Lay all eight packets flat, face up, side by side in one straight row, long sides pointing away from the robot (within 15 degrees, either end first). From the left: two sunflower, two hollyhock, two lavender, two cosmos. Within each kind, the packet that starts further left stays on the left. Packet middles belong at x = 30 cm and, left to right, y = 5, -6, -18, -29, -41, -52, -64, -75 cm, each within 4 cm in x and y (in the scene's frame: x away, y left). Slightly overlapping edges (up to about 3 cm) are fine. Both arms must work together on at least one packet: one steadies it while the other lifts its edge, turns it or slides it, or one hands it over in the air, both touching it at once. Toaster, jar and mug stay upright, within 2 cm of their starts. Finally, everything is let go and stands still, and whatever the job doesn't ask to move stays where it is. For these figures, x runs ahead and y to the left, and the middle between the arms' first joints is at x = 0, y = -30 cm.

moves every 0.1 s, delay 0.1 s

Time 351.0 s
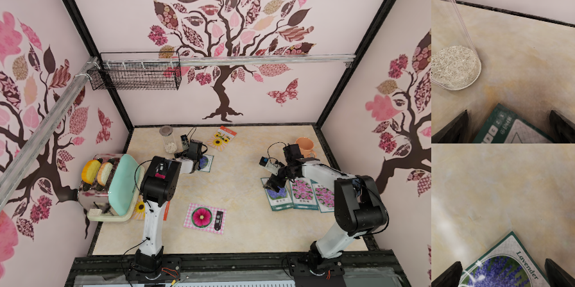C551 R562710367457587526546496588093 L460721417470559575593499538094

L502517496496501500500
L502517494495501499500
L502517494495501499500
L502516493495501499500
L502516493495501499500
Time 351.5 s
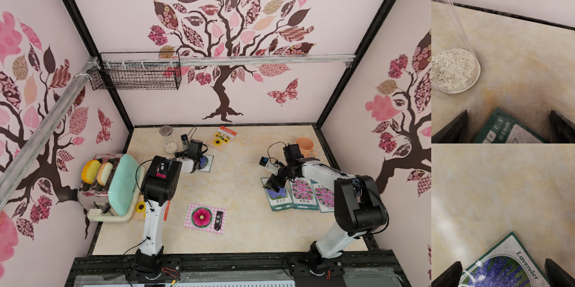C551 R562710367457587526546496588093 L460720418469558576592499538094

L502516493495501499500
L502516493495501499500
L502513493495501499500
L502509493495501499500
L502509488494501500500
L502510483494500501500
L507510475493500501500
L510510469493499501500
L512509467490499500500
L513509468488499499500
L512509471486499498500
L513509472485499497500
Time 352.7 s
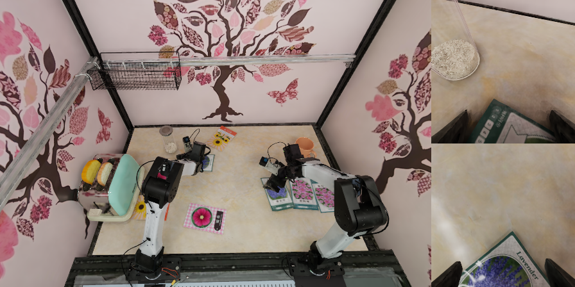C551 R562710367457587526546496588093 L463721413468559574592499540094

L516509472484501497500
L520509471483502496500
L524509470481504496500
L526509469480506496500
L529509467479509496500
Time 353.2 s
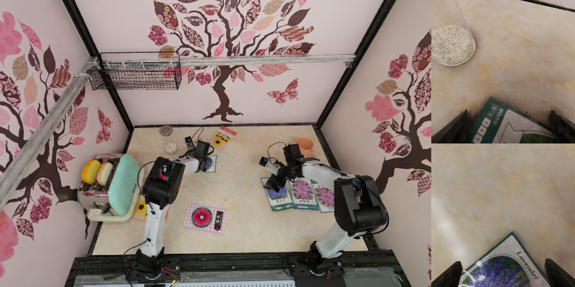C551 R562710367457587526546496588093 L468721410470568567591499541094

L530509466479511496500
L535509463478514496500
L539509461476517496500
L543509458475522496500
L545509456475525497500
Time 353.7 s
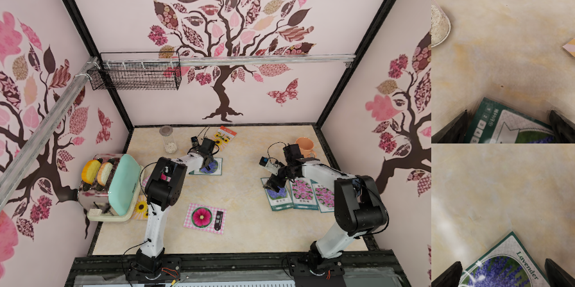C551 R562710367457587526546496588093 L479722406482579559595499532094

L546509454477528498500
L546509451478531499500
L546509447481533500500
L545509444483534501500
L542509441487533502500
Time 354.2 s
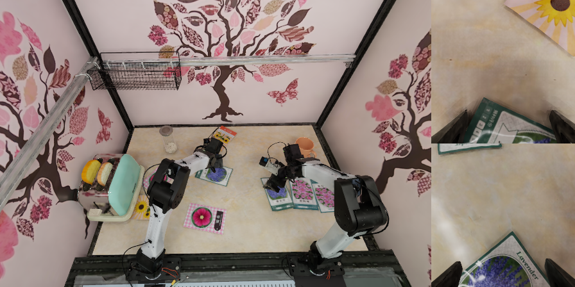C551 R562710367457587526546496588093 L495722397500586551600498504094

L538509439490531502500
L532508441494527502500
L526508445497524502500
L519508454498519501500
L513507461498515502500
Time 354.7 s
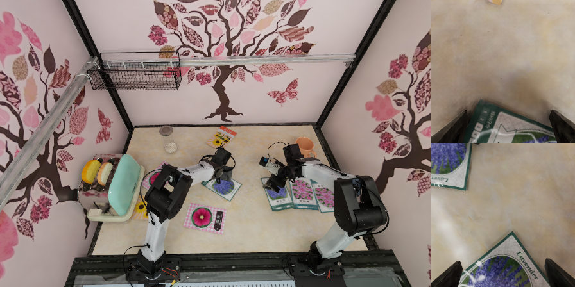C551 R562710367457587526546496588093 L508722382513586550597498477094

L507507469497511502500
L504508473496509502500
L502504480496507502500
L502501485495506502500
L503493489497506501500
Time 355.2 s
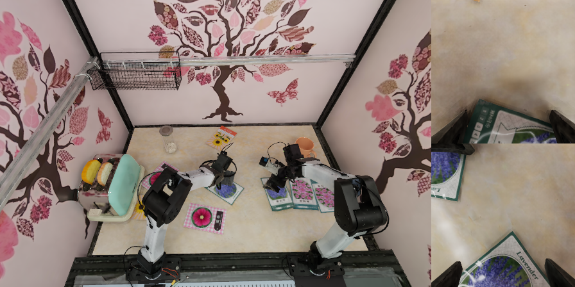C551 R562710367457586526546496588093 L509722380517584552596498472094

L504486493498506500500
L503473495499506500500
L503459497500505500500
L503460498501504499500
L503461501504503498500
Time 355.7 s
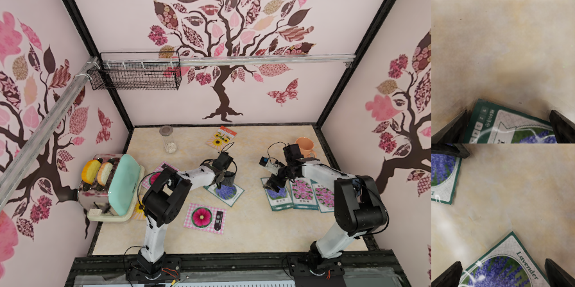C551 R562710367457586526546496588093 L510721377518588544595497468094

L504463504507502498500
L504465506508502498500
L505465508508501497500
L504465509509501497500
L505467510509501497500
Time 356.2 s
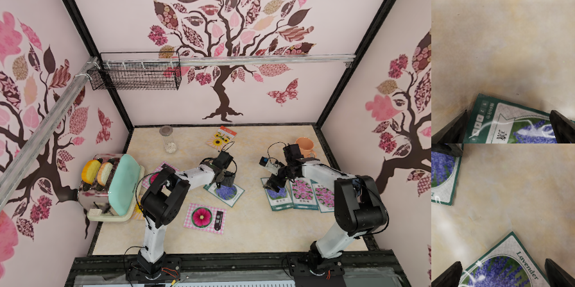C551 R562710367457586526546496588093 L510718376519588544594497466094

L504475508507500498500
L502487506504500499500
L499498503
L498503501
L499503500
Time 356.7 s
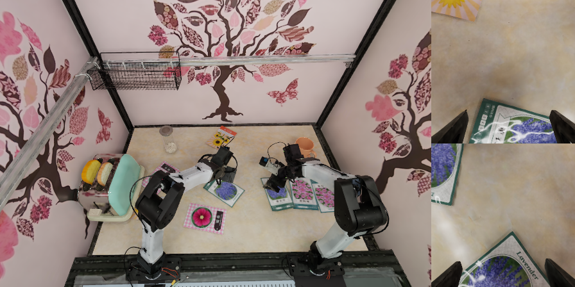C551 R562710367457586526546496588093 L511711378521585549594497465094

L499503500
L500503500
L500503500
L500503499
L500503500
L500503500
L500503500
R487494499500496499500 L491496490497496500500
R473488497500492498500 L483489481495493499500
R464483496500489496500 L475482473492491498500
R462488493498488495500 L470479467491488498500
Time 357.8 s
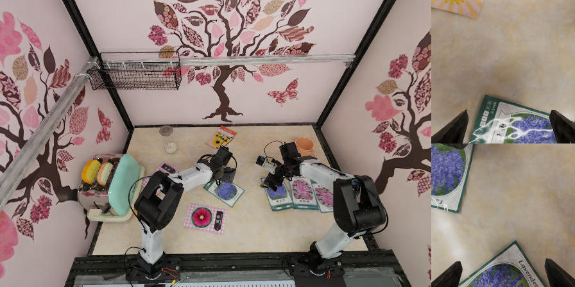C551 R553705368454585526539493592093 L509710375520586547595496468094

R465496491496488494500 L467480466490487497500
R467504490494488493500 L465487463488486498500
R467511489493488492500 L463495460486485498500
R467514488494487491500 L464497458485485498500
R467514489495487491500 L464498458485485498500
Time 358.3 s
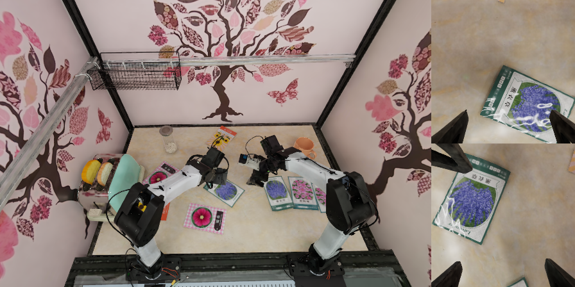C551 R535699366452586518521491597093 L498702365516589544598490484094

R466515490495486492500 L464498458486485498500
R466516492495486492500 L464500457486485498500
R467518492496486493500 L465502456486485499500
R467520491496485493500 L466504456486485499500
R467522490496485493500 L465506456486484499500
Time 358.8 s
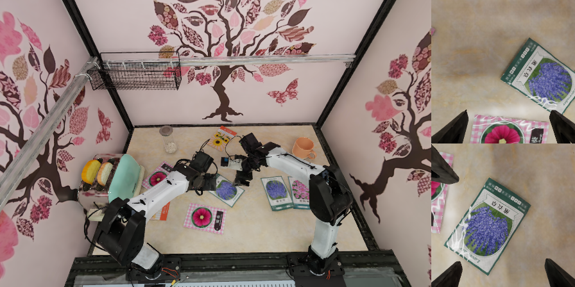C551 R518699364452587508501491600093 L486699353511592536599487502094

R466522491496485494500 L465507456486484499500
R467525490496485494500 L465509456486484500500
R468526490495485495500 L466510456486484500500
R472526490495486495500 L468512458486485500500
R483524490495490495500 L476510466488489500500
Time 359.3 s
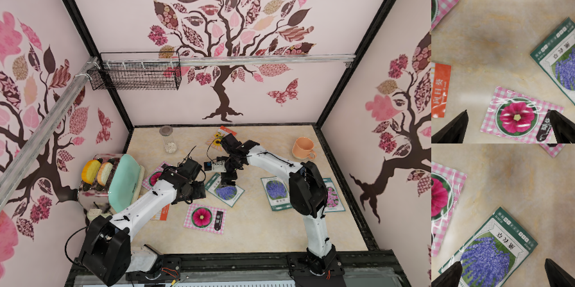C551 R500702363453588500482490598093 L473701340506596528597488521094

R489525490495492495500 L481511470490490500500
R491526491495493495500 L484512473491492500500
R490526493495493496500 L484513473491492500500
R491528492495493496500 L485511476492493500500
R494526491495494496500 L488509479493494500500
